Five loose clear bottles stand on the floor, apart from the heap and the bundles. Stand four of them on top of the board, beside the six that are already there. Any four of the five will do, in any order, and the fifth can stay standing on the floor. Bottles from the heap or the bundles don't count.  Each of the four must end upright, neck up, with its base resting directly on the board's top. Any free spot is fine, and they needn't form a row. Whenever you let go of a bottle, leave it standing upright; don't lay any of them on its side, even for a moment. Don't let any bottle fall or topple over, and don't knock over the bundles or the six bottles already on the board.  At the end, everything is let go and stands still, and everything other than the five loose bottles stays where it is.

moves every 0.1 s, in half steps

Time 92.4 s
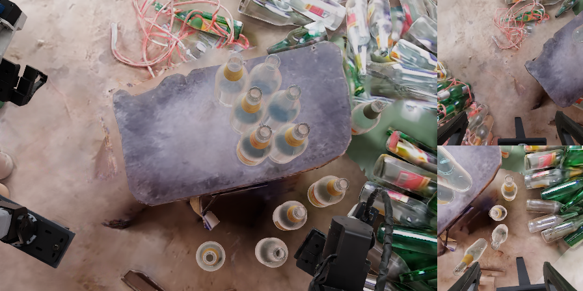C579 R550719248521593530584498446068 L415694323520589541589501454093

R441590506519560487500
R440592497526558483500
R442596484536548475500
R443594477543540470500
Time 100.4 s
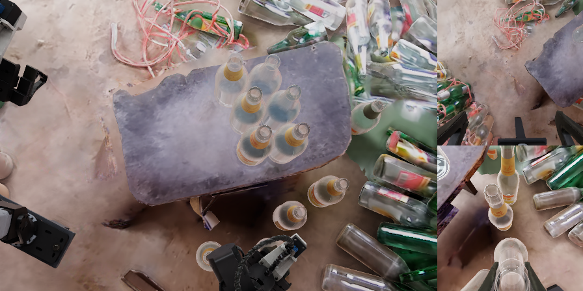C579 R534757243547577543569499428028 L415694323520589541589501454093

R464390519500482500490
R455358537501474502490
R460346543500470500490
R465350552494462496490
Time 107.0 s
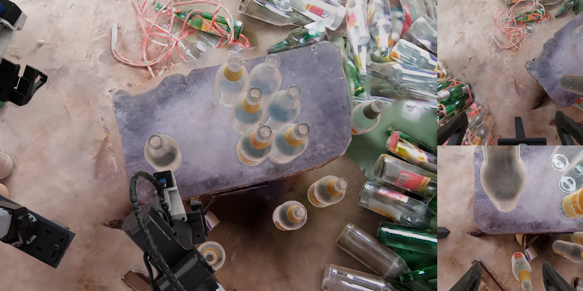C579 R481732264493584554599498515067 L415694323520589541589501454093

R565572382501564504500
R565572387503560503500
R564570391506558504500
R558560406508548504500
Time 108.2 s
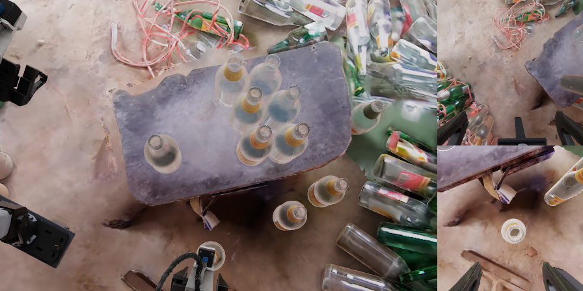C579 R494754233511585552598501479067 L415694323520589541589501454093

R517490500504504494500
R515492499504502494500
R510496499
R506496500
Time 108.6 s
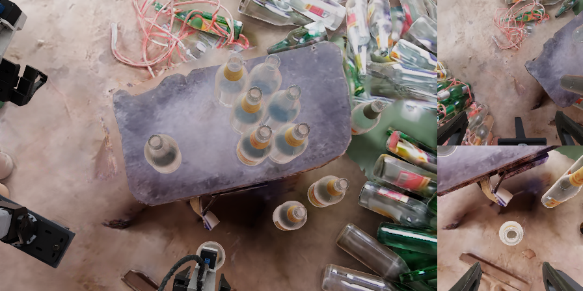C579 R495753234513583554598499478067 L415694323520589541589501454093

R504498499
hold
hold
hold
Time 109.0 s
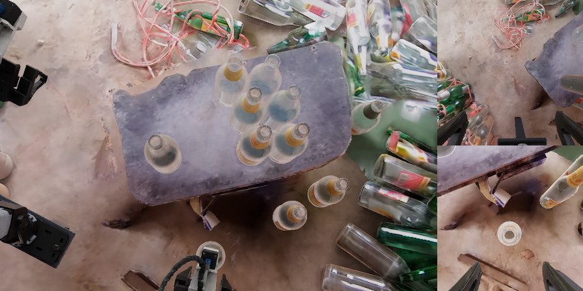C579 R496752233514583554597498478067 L415694323520589541589501454093

hold
R498514505
R499528511
R504556524
R502578535
R500580542
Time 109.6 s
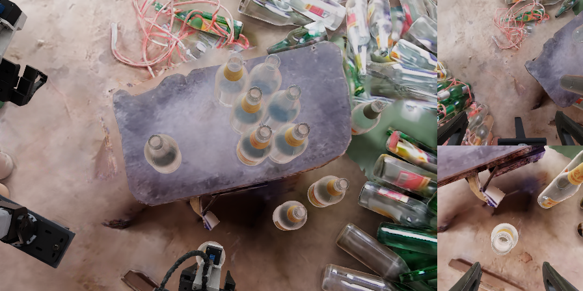C579 R499761235517583553597495476067 L415694323520589541589501454093

R490568544500496506500
R480546539501494510500
R476534534502494512500
R477520520501494510500
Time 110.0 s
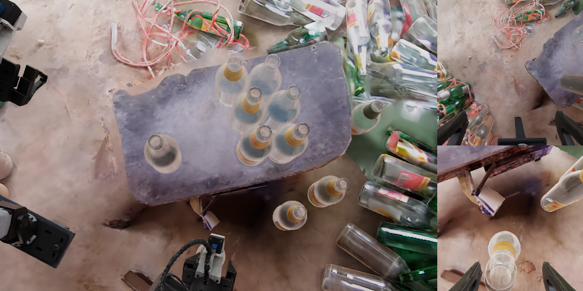C579 R499768240517583554597496476067 L415694323520589541589501454093

R483514512501494508500
R487510506498496505500
R492510503497496503500
R494510502495498504500
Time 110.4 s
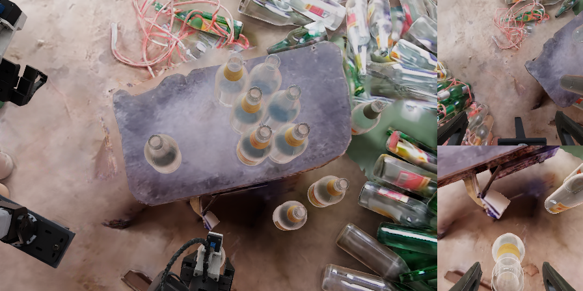C579 R498768241515582555597498477067 L415694323520589541589501454093

R494512502
R496510499
R497508497
R497504499
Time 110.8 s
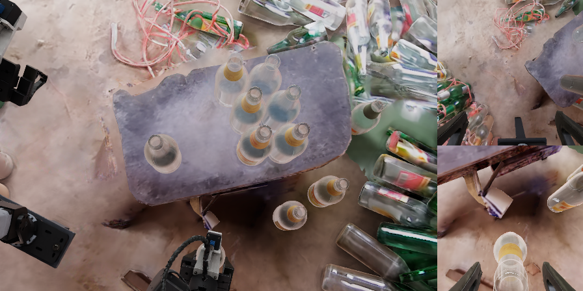C579 R497769241513584553597499478067 L415694323520589541589501454093

hold
hold
hold
hold
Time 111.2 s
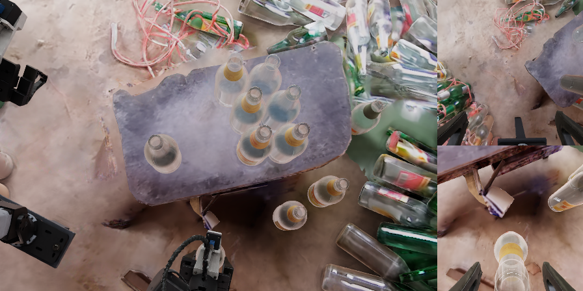C579 R497770241513584553598499478067 L415694323520589541589501454093

R502500499501500497460
R502500499501500497460
R502500499502500499460
R502498499502500499472
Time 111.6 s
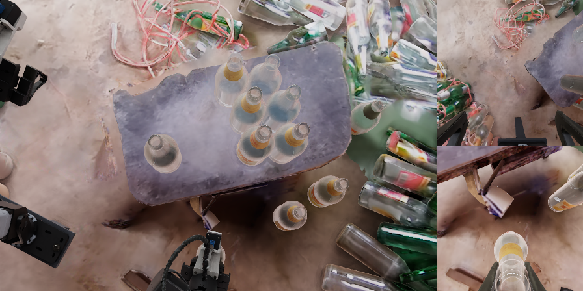C579 R497770241513584553598499478028 L415694323520589541589501454093

R502498499502500499473
R502498499500500500473
R502498499500500500473
R502488499
R499478498
R496458495502498499490
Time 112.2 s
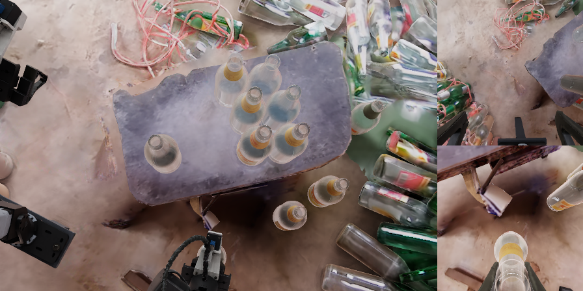C579 R498770241514584552598498478028 L415694323520589541589501454093

R490436495502496499490
R481428500505496502490
R473428507508496506490
R474446511509498507490
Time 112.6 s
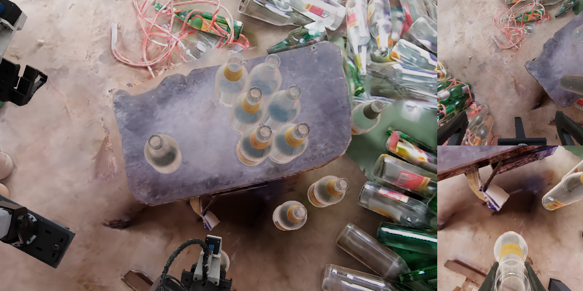C579 R498764238514585551598495481028 L415694323520589541589501454093

R483460512508500506490
R486470513506502506490
R482470517509502507490
R479468518510502509490
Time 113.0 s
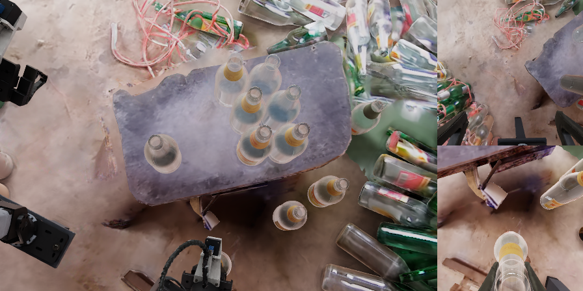C579 R499763237515585550598494482028 L415694323520589541589501454093

R477468520510502509490
R479470518510502509490
R484478516509500507490
R494488508506500504490
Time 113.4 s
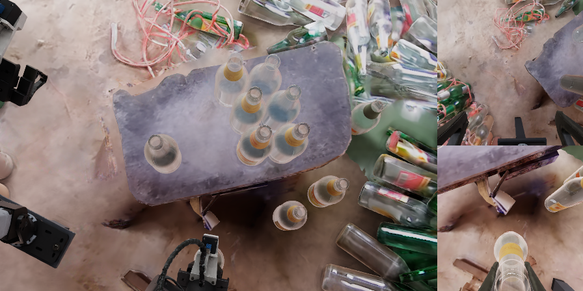C579 R496760239511584553598499481028 L415694323520589541589501454093

R499496504
hold
hold
hold
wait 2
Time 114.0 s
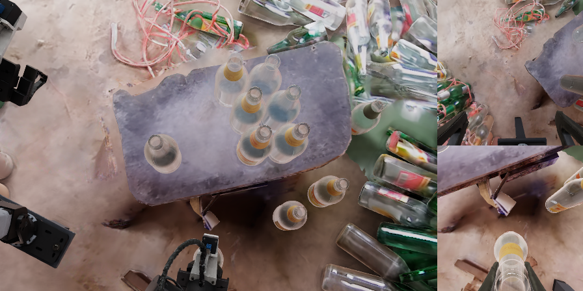C579 R496759240511584553598499481028 L415694323520589541589501454093

hold
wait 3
R502502499
R498486494499498498490
R492470490499494498490
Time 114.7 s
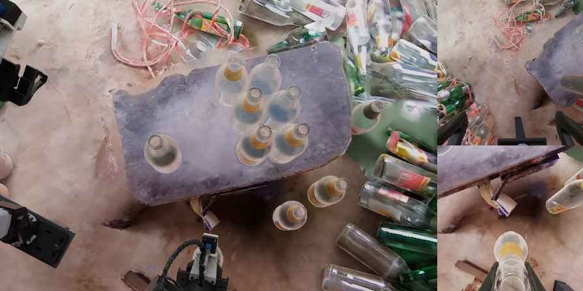C579 R496759240511584554598499481028 L415694323520589541589501454093

R480426486499488498490
R468386486502480499490
R460350499503476501490
R465336508502472499490
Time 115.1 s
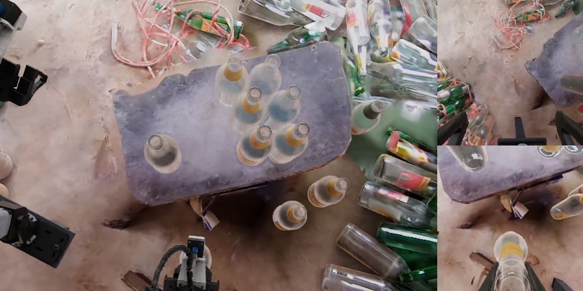C579 R489740240502582558600503491028 L415694323520589541589501454093

R477340519500470494490
R484348522496468489490
R496374537494468487490
R498396549492470488490
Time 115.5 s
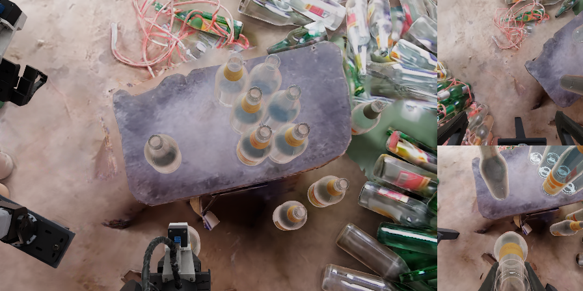C579 R485713247496578562600503503028 L415694323520589541589501454093

R505428576490470491490
R509444599489468493490
R511458625491466499490
R507464644497462503490
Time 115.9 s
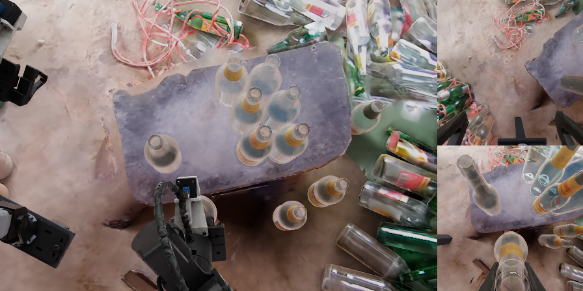C579 R493705265498581559600497508028 L415694323520589541589501454093

R501478650500458506490
R494486654504456511490
R484494637507458514490
R478498620510460516490
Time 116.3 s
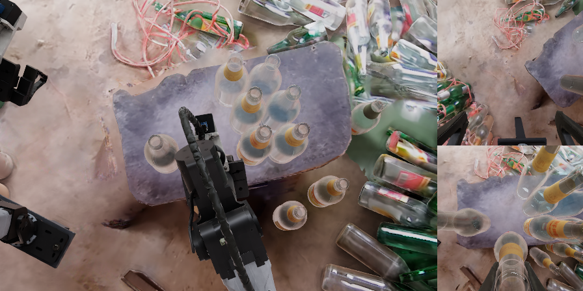C579 R500707287494584554598495518028 L415694323520589541589501454093

R469508583512466517490
R463516559513470519490
R462518538513478519490
R463522528510482518490
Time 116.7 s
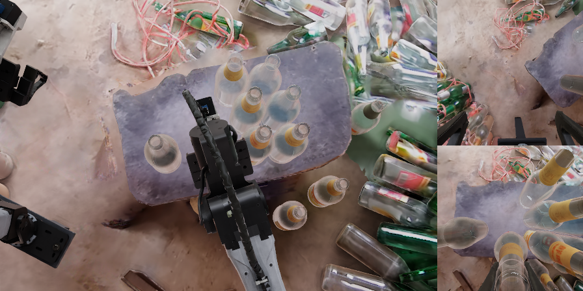C579 R499713294489583555596495526028 L415694323520589541589501454093

R465518522508486516490
R467508522508488518490
R470500519508490518490
R471500514506490517490
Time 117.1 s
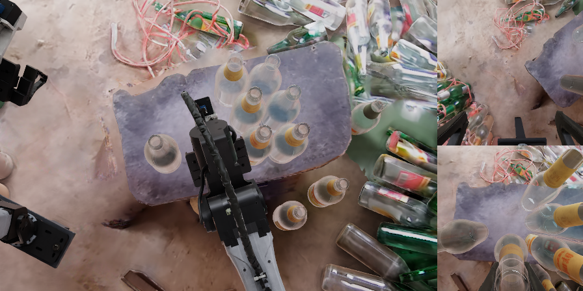C579 R499714296488582556596495528028 L415694323520589541589501454093

R474502509503490516490
R475502508503490514490
R475502508503490514490
R475502507501490515490
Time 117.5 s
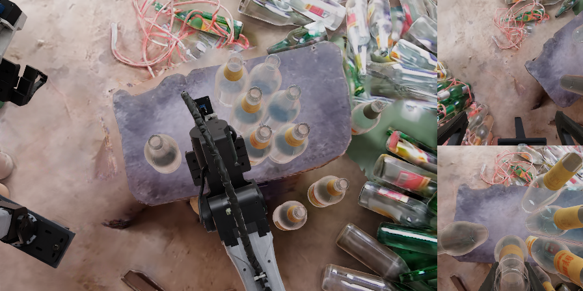C579 R498714296487581558596495528028 L415694323520589541589501454093

R479502505501492515490
R479504501500492513490
R478504497498494511490
R478504493496494508490
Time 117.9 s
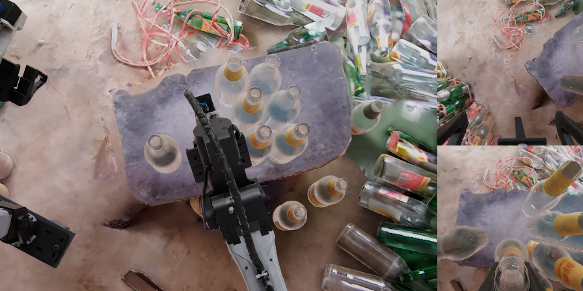C579 R498714298484579559596497530028 L415694323520589541589501454093

R484504491494496506490
R491506493495498504490
R498504494
R503504497
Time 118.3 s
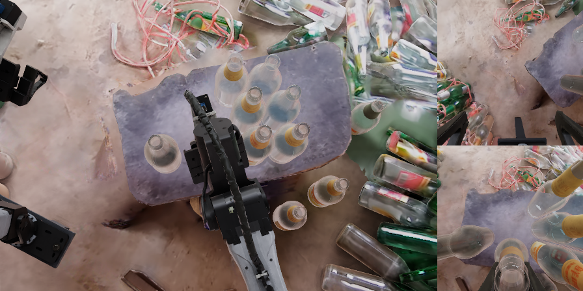C579 R496714297480579558595501532028 L415694323520589541589501454093

R503504497
R503504497
R503504497
R503504497
R503504497
R503504497
R501504497
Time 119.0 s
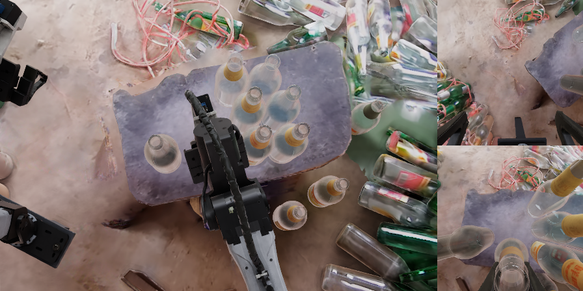C579 R496714297480579558595501531028 L415694323520589541589501454093

R501504497
R501504497
R501504497497500499540
R501504497497500499540
R500502500499500498534
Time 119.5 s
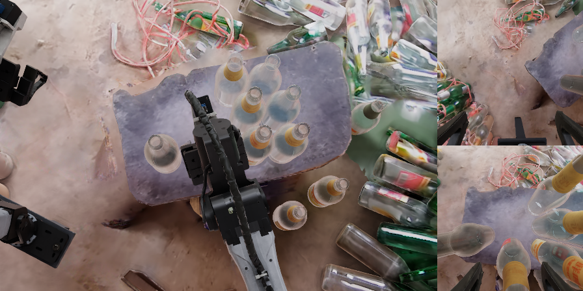C579 R496715296481580557595501531065 L415694323520589541589501454093

R501500504
R502498506
R503498508
R502498506
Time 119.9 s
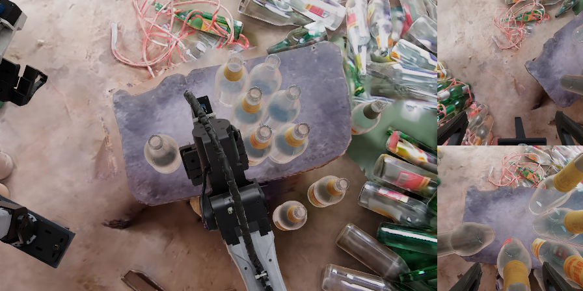C579 R496715296481580556595501531067 L415694323520589541589501454093

R504486499
R507472491
R514472474504496501500
R522476459504492501500
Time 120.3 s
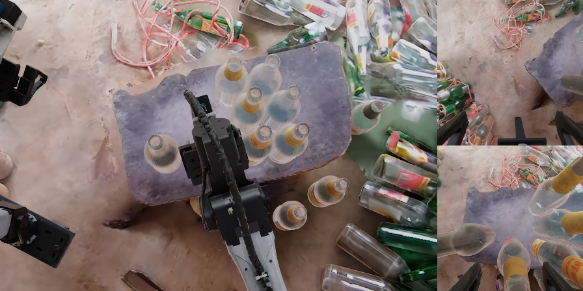C579 R496713296480580557595501531067 L415694323520589541589501454093

R546496436507490502500
R564516423511488502500
R592542422516490505500
R604554433523490507500
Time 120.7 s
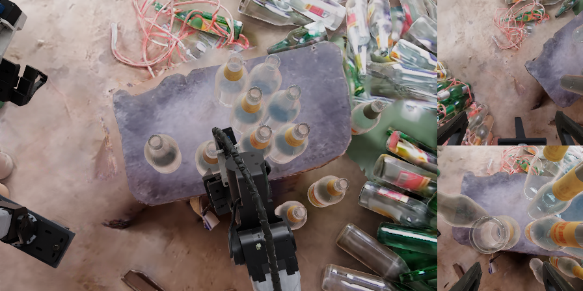C579 R508719283479579557594502533067 L415694323520589541589501454093

R607564442530488509500
R605568449537488508500
R599568451541486509500
R596566452544486510500
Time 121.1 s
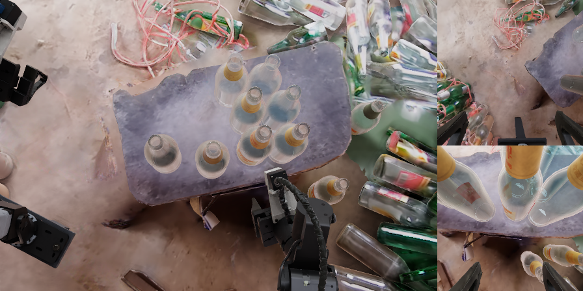C579 R530736271477573564596504529067 L415694323520589541589501454093

R590562454545488508500
R584558454546488505500
R565546461543486502500
R553534469538484500500
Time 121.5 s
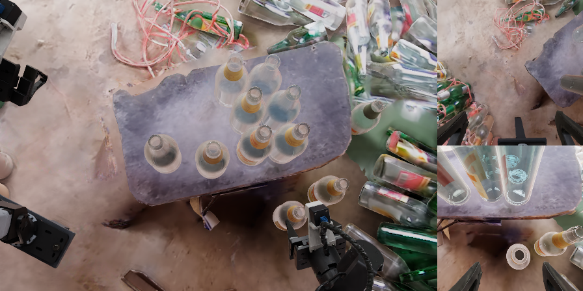C579 R547749261477563574597506525067 L415694323520589541589501454093

R530520481530482496500
R514512485524482496500
R497502491518484496500
R489500491512488498500
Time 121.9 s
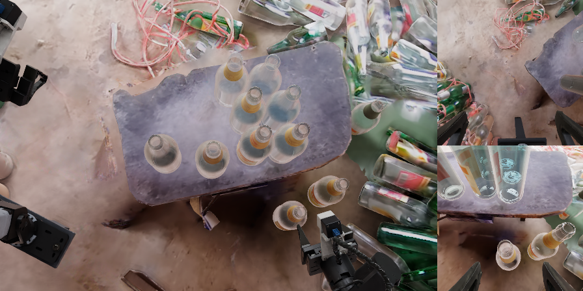C579 R552752260475556579596501529067 L415694323520589541589501454093

R485500493508490499500
R484504491505492502500
R485504488503494503500
R485506488501496504500
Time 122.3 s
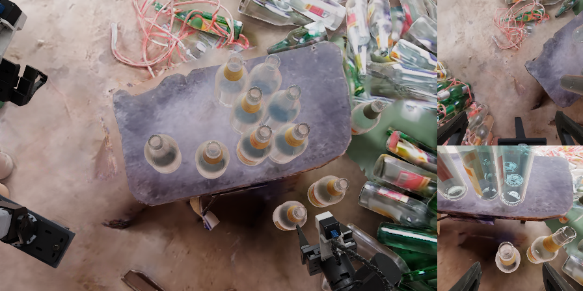C579 R551752260473555579595500532067 L415694323520589541589501454093

R488506489
R492500494
R497496499
R500494500
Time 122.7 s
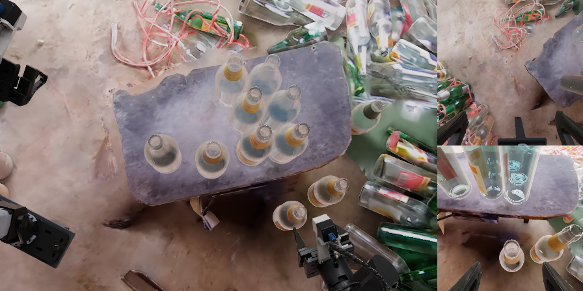C579 R550752259472554579594501533067 L415694323520589541589501454093

hold
hold
hold
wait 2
R499516504
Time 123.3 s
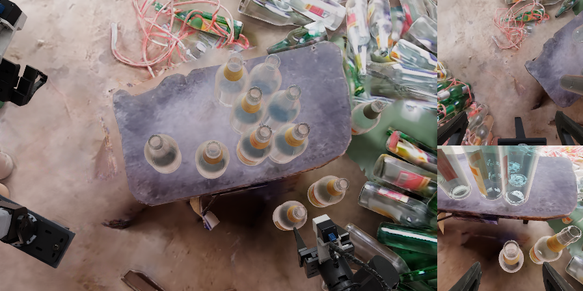C579 R550752259472554579594501533067 L415694323520589541589501454093

R498530511
R494556525
R494574538
R495570546
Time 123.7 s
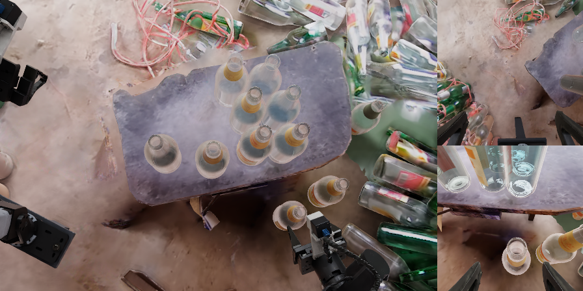C579 R547762260468556577594506534067 L415694323520589541589501454093

R502556550506504494500
R513530549511506490500
R512518542511506490500
R513504531510506492500
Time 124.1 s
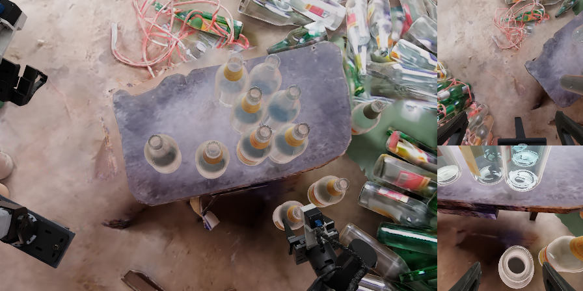C579 R546769265469555577594504534067 L415694323520589541589501454093

R512500521506506494500
R509498514503506497500
R505502509
R504506507
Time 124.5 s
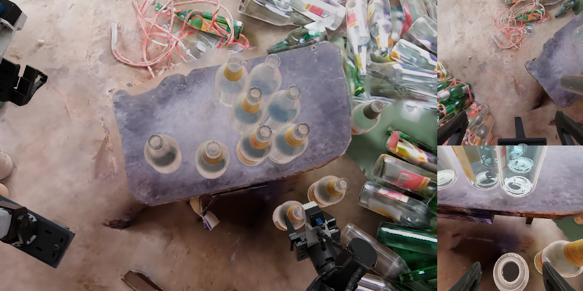C579 R547768267471553580594501533067 L415694323520589541589501454093

R502508506
R501508504
R501504504
hold
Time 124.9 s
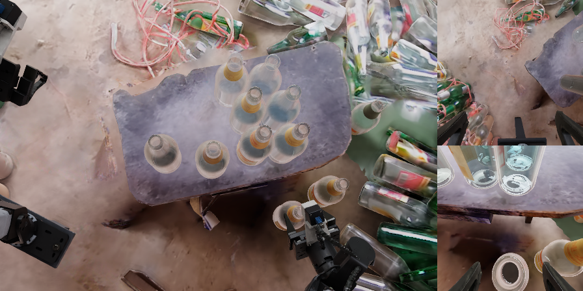C579 R547769267472554579595502532067 L415694323520589541589501454093

hold
hold
hold
R501500502502498499460
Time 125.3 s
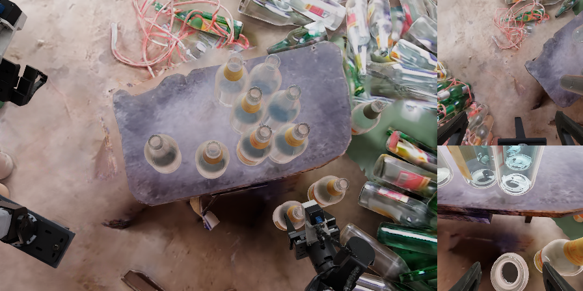C579 R548769267473554579595502532058 L415694323520589541589501454093

R501500502502498499460
R501498502502498499460
R501496502501498497472
R501496502501500497473
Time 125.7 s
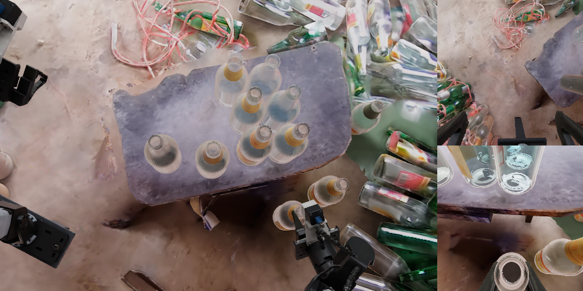C579 R547769267472554579595502532028 L415694323520589541589501454093

R501496502502500499473
R501486502
R501476502
R501454502
R502432506
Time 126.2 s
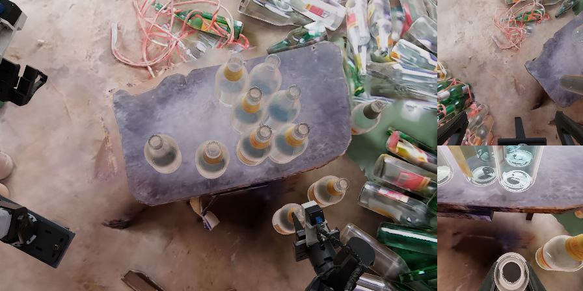C579 R547768266473557578595504531028 L415694323520589541589501454093

R504426511508500497490
R505430515509498497490
R502454512508498499490
R499472509
